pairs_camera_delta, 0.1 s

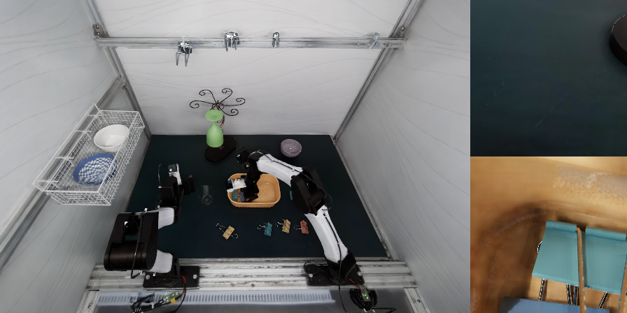R 45 191 956, -27 77 58, -22 -63 75, 69. L -253 105 924, -6 -42 90, 99 -11 1, 88. Camera 880, 1 -64 -77

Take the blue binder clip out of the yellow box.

R: position x=-7 y=+0 z=+1 rotation rx=+2.1 ry=-0.6 rz=+1.0 grip=+1 | L: position x=+0 y=+0 z=+0 grip=+1
